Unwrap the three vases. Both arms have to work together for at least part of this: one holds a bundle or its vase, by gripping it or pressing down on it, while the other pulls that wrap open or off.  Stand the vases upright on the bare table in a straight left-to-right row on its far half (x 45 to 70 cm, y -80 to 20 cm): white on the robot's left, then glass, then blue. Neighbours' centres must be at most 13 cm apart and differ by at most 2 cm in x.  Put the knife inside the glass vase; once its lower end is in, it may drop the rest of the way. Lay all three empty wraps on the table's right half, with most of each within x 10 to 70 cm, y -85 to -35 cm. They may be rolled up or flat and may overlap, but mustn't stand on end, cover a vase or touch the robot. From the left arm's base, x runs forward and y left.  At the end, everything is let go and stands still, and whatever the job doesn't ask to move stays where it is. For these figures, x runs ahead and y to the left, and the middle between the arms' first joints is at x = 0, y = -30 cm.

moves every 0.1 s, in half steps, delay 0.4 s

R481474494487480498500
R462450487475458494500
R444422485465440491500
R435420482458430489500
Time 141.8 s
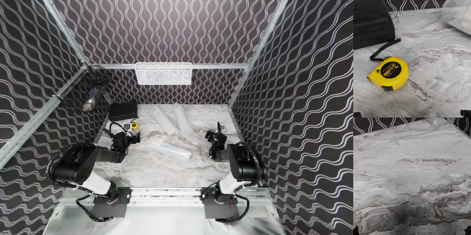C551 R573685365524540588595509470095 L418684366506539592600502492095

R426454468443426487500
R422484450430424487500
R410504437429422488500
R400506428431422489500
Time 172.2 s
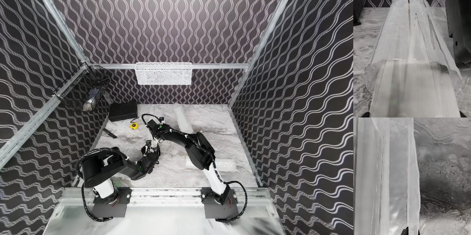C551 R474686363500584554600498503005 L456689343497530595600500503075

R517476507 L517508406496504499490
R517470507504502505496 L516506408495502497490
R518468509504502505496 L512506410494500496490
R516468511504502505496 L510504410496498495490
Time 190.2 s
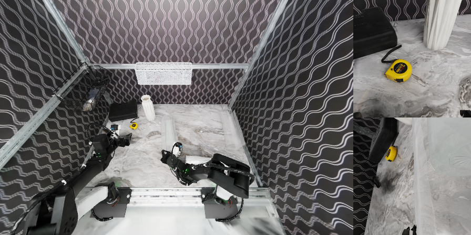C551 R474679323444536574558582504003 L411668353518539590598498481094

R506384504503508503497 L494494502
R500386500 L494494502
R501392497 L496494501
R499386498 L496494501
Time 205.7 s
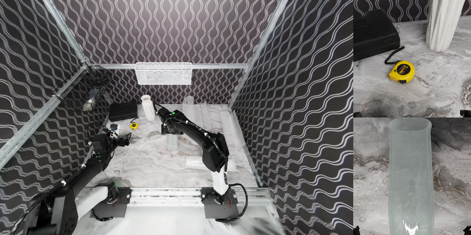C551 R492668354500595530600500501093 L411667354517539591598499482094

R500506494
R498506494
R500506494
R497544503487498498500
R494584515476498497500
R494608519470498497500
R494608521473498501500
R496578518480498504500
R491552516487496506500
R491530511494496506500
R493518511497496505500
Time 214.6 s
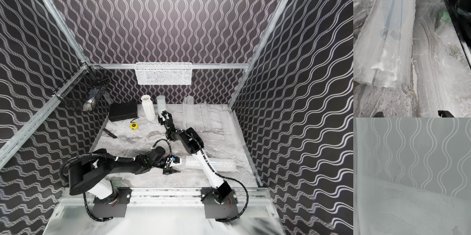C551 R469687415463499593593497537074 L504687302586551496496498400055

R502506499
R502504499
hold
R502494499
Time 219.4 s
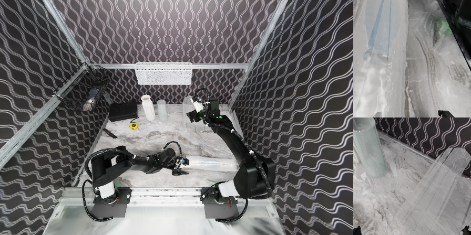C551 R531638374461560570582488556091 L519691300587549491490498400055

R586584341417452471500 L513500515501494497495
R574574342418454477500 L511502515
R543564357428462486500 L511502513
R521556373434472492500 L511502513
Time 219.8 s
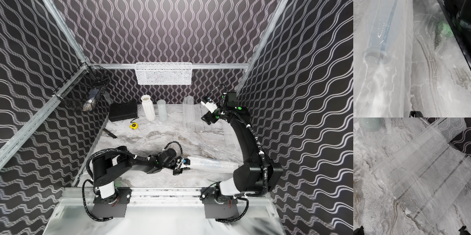C551 R551637366468578554568479570084 L520691300587548491491499400005

R498552387441480501500 L477478518501494508496
R488546401447488505500 L442454522501494516496
R485544410452492508500 L422428520501494527496
R485542417454494509500 L413414518502494531496
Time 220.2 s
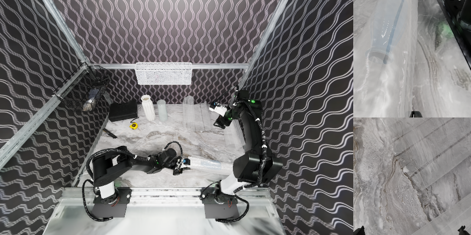C551 R563640359474588539556481581084 L520691300587548491491499400005

R484542419454496509500 L437408513504494537496
R484542419454498509500 L457404510504494543496
R484540421454498509500 L468400511505492547497
R484540421455498511500 L463400508506490549497
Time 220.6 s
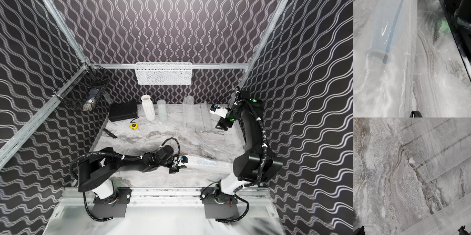C551 R564641356475590534551482584084 L510682301582557493493497400005

R484540421455498511500 L445420499505492547497
R482540422455498511500 L430434498504492543497
R482540422455498511500 L407458499503492533497
R482540422455498511500 L398468503503494522497
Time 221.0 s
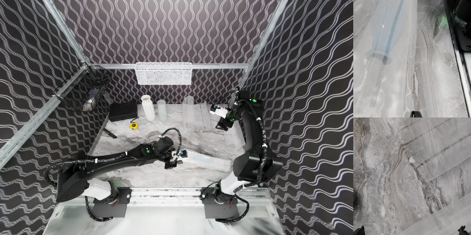C551 R565641356475591534550482584084 L507666303570572496497497400005

R482540422455498511500 L389476501504496513497
R482540422455498511500 L386488506503496509497
R482540422455498511500 L391494503503500508497
R483538423457498510500 L397496501
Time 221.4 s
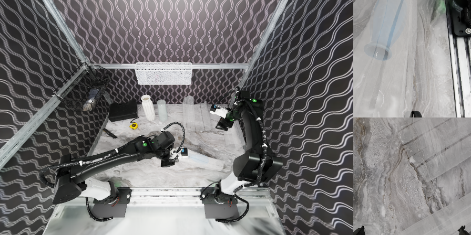C551 R565641356475591534550482585084 L497658301557582497499497400005

R474568384456478489500 L397498494499504504497
R466596347456460468500 L396500491497504505497
R461614315456444449500 L396500486496506506497
R466598315465434440500 L398498485496508506497
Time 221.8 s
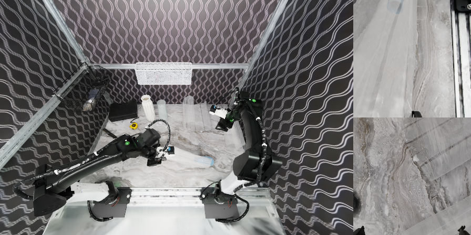C551 R564642355474592530550486585084 L482656303555583501502500400004

R483588335475442445500 L399500481493508504497
R496586349477456451500 L398502477493510504497
R507570382480476466500 L426504474493510504497
R511552406484490478500 L457504472492512503497
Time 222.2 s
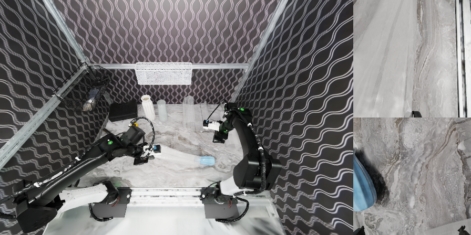C551 R556660334487599509526495596084 L464654305554584504504502400004

R515526436487498487500 L485506473492512503497
R514512447486502490500 L493506479492508501497
R511502452483502493500 L496504482492504501497
R512504448481502494500 L495504485492502501497
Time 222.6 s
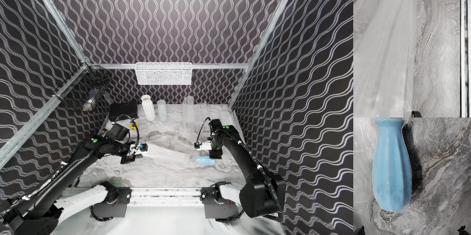C551 R553672320503600505505495600084 L451654306553585505505502400004

R511504444479502494500 L496502487492500501497
R511504444479502494500 L496502487492500501497
R510504442477502495500 L496502489492500501497
R512504441477502493500 L496502489492500501497
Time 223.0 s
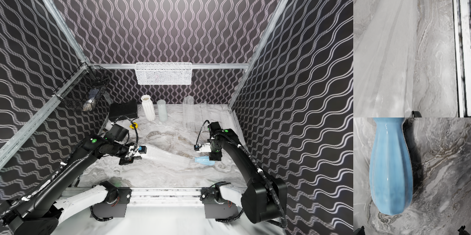C551 R554674320505600508505492600084 L451654304553585502500502400004

R512504441477502493500 L496502489492500501497
R512504441477502493500 L496502489492500501497
R510504442477502495500 L496502489492500501497
R509504440477502495500 L497502491494500500497
R510504442477502495500 L497502492494498500497
R510504442477500495500 L496502495
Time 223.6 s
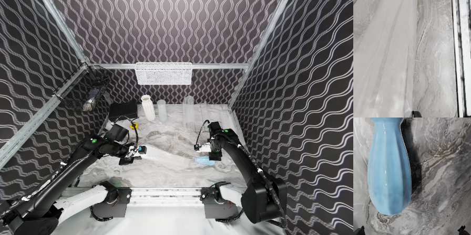C551 R554674320505600509505491599084 L450654303553585501500502400004

R510504442477500495500 L496502495
R510504442477500495500 L496502495
R510504442477500495500 L498502494
R511504444479500494500 L498502494
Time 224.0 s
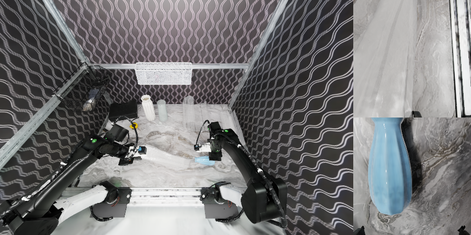C551 R554674320505600508505492600084 L450654303553585500499501400004

R509504444479500494500 L498502494
R508502449480500496500 L498502494
R508502453482502496500 L499502496
R508502455482502496500 L499502496
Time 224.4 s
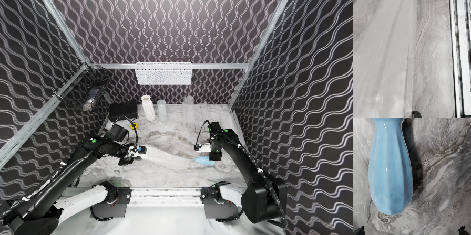C551 R554674319506600507505492600084 L450654303553585500500500400004

R508502455482502496500 L499502496
R508502455482500496500 L499502496
R508502455482500497500 L499502496
R508502455482500497500 L499502496
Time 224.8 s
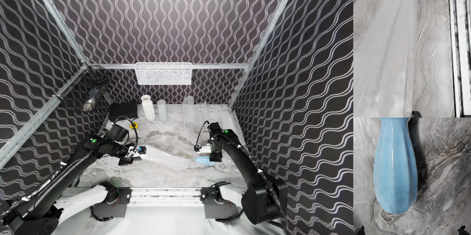C551 R554674318506600507505493600084 L450654303553585500500500400004

R506502456482500497500
R506502456482500497500
R506502456482500497500
R506502456482500497500
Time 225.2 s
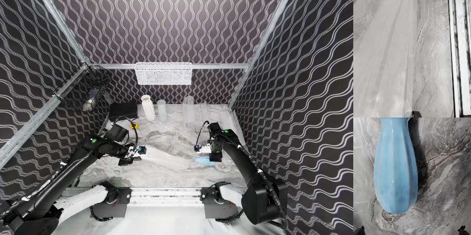C551 R554674318506600506505493600084 L450654303553585500500500400004

R506502456482500497500
R496536455482502483510
R482572458481504468510
R483594468484504465506
R494596489493510466500
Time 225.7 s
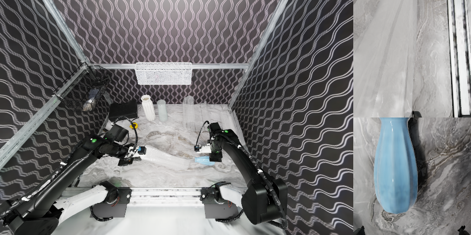C551 R554674318506600506505493600084 L450654302553585499500499400004

R506568504501512477500
R508546510505510484500
R505526509506506492500
R506520500502504493500
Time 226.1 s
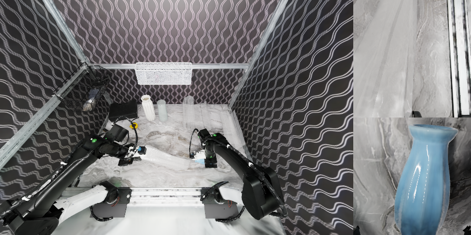C551 R550685311517598497501503600093 L450654302553585499500498400004

R507516496498504494500
R508516491494502496500
R508514491494502494460
R509510489494502494460
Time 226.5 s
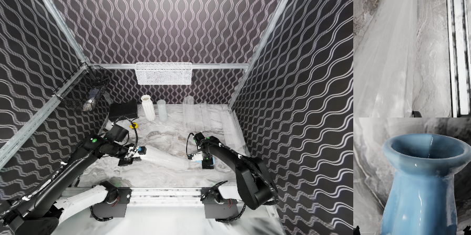C551 R550693313524597500505499600093 L450655302553585498500498400004

R508508487492502494460 L501498504
R508506487492500494460 L503498503
R508506487492500494460 L503498501
R508506487492500494460 L503498503
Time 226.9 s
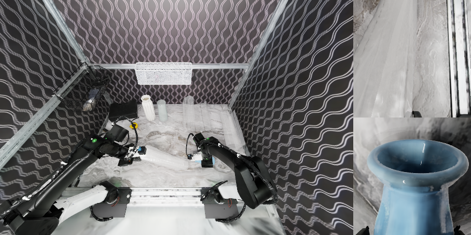C551 R550694314524597500506498600056 L450655302552585498501498400004

R496456506497514516490 L503498503
R482406527499528536490 L503498501
R453378556511542553490 L501498502
R427372573523550562490
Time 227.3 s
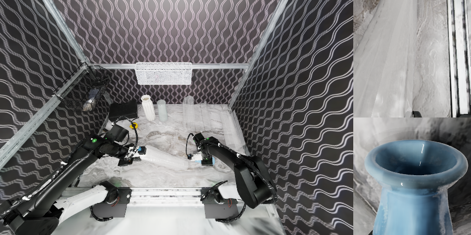C551 R550694314524597500506498600056 L450655302552585498501498400004

R403402568527554563490
R392424568525560563490
R382428584532566565490 L546520499501502472497
R374420603542570568490 L591542501501502445497
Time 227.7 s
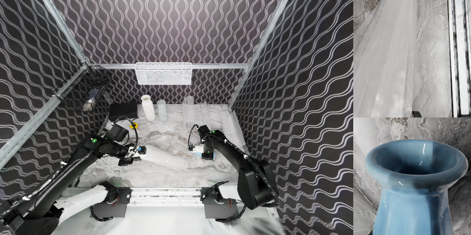C551 R545679325505600508524491597056 L450655302553585499501498400004

R372410621549574570490 L630560505501500439497
R372402629553576571490 L659550521506500441497
R378398640556576572490 L677538538511496450497
R383400649557576570490 L683536551513492456497
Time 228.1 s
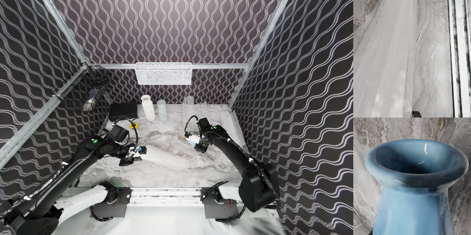C551 R533673332486597519549490587056 L452658302557582498501497400004

R407430670562570559490 L678538552513488458497
R425450687568566551490 L668540556514484460497
R446466706573560543490 L640544552515482461497
R456474711578556537490 L619546547515484463497
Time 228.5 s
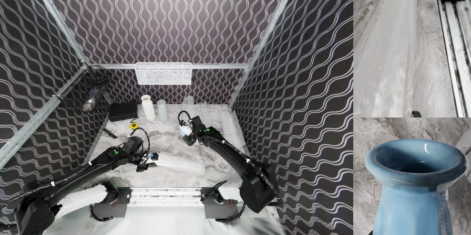C551 R512665348470582548579493561056 L476675299573567490494492400004

R459470712581554534490 L577524540515484470497
R460456714587552534490 L549504532513486477497
R462436713592550535490 L523496524512488485497
R465430706592550535490 L515504518510490492497
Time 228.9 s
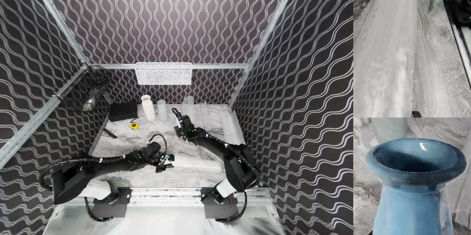C551 R504671368475568569592494539056 L496687302581559491494492400004

R480434650575540530490 L511504513509492495533
R498446596559530525490 L508504510506494498533
R513456546542520520490 L505502509504494499523
R511466532533512516490 L505500509504494499500
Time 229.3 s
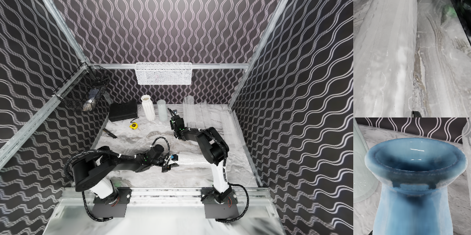C551 R496683401491541591599492514056 L502690305586550496498496400004

R508482525525508513490 L465490510506494504500
R507496521518506509490 L423480509506496511500
R506498517513506506490 L387462527501476516500
R507502515509506503490 L372448547499458517500
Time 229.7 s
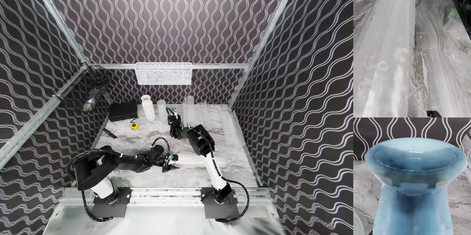C551 R494686410498526596600496503056 L503690305587550497498497400036

R508502512507504502490 L365454564494434521500
R508500512505504503490 L355470578486416528500
R508500512504504501490 L348478589479402532500
R506500511504504501490 L342480595475394534500
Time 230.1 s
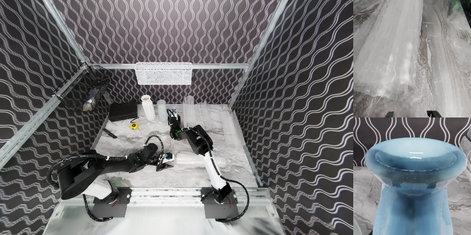C551 R494687410498522597600498503056 L491686308585553503506497400036

R508502510 L341470599477390531500
R508502510504504501490 L338458603480386530500
R508502512504504501490 L331470594481382525506
R508502512504504501490 L326484585482380521506
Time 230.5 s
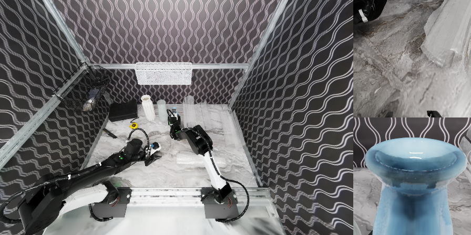C551 R494687411498522598600499502056 L468676322570562536549495413036

R508502512504504501490 L319512571480374515514
R508502512504504501490 L317532563480368509511
R508500512504504501490 L315538560483366506516
R505500509 L316532561489364504511
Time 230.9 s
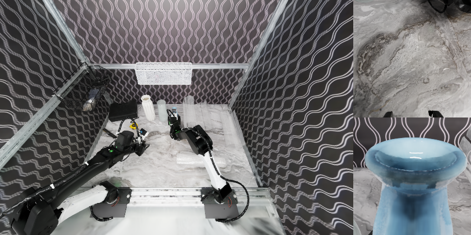C551 R494687411498522598600499502056 L445671337536573559588495453041

R506500504 L319522565493362504517
R506500504 L321518564496362506511
R506502504 L333516556499382509512
R505502503 L342516544499400511506
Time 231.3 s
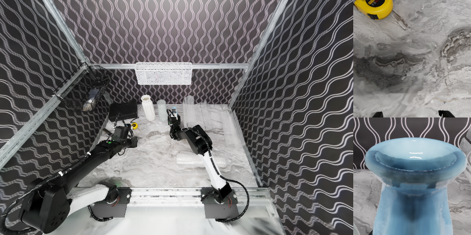C551 R494687411498520598600499502056 L422679345500582557600495507059

R505500503 L365512530501434510500
R505500503 L385508528502460512500
R505500503 L411504523502480512500
R505500503 L427500528502492512500
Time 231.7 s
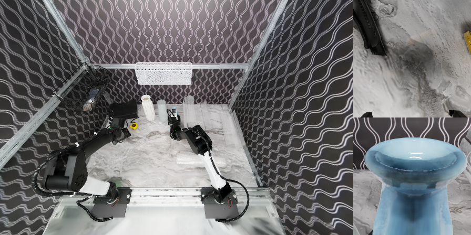C551 R494687411499520598600499502056 L397685356469586540576498565076

R506500504 L451494525504498511500
R505502503 L471488520504500511500
R505500503 L486486515503502509500
R505500503 L490488514501502510500
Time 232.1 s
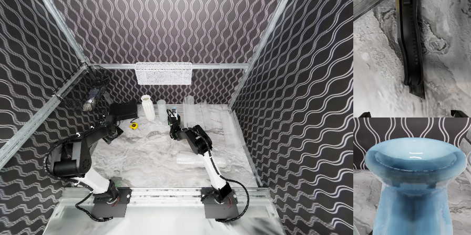C551 R494687411499520598600499502056 L379689359461587530559499581078

R505500503 L489488512501502510500
R505502503 L489488512501500510500
R505500503 L489488512501500510500
R505502503 L491488511501500508500
